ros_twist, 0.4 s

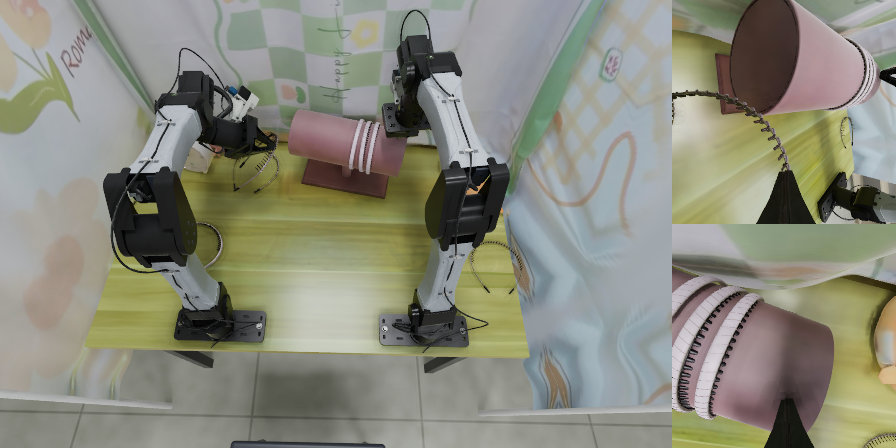R 405 -165 210, 26 6 -96, 16 -99 -1, 0. L 367 128 203, 25 -74 -62, -18 -67 72, 1. Camera -185 -21 885, 46 0 -89, 2 -100 2

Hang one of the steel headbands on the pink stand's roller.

right_twist: {linear: {x: 0.000, y: 0.000, z: 0.000}, angular: {x: 0.00, y: 0.00, z: 0.00}}
right_gripper: {position: 0.000}
left_twist: {linear: {x: 0.098, y: 0.002, z: 0.039}, angular: {x: -0.44, y: -0.20, z: -0.19}}
left_gripper: {position: 0.000}
